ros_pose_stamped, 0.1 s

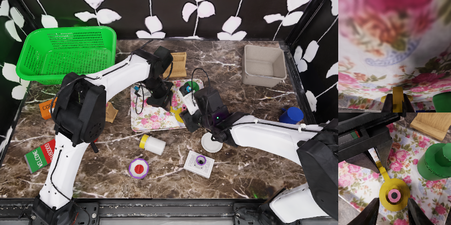R 333 -73 61, 55 40 -73, 58 -81 0, 40. L 374 -6 25, -15 -35 -92, 91 -41 1, 12. Camera -3 -2 719, 45 -1 -89, 0 -100 1
right_pose: {position: {x: 0.3333, y: -0.0726, z: 0.0608}, orientation: {x: -0.885, y: -0.285, z: -0.349, w: 0.114}}
right_gripper: {position: 0.0398}
left_pose: {position: {x: 0.3740, y: -0.0060, z: 0.0250}, orientation: {x: 0.824, y: 0.531, z: -0.162, w: 0.109}}
left_gripper: {position: 0.0117}

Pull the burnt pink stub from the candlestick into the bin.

right_pose: {position: {x: 0.3449, y: -0.0647, z: 0.0606}, orientation: {x: -0.880, y: -0.285, z: -0.362, w: 0.115}}
right_gripper: {position: 0.0395}
left_pose: {position: {x: 0.3741, y: -0.0060, z: 0.0252}, orientation: {x: 0.825, y: 0.531, z: -0.161, w: 0.109}}
left_gripper: {position: 0.0000}
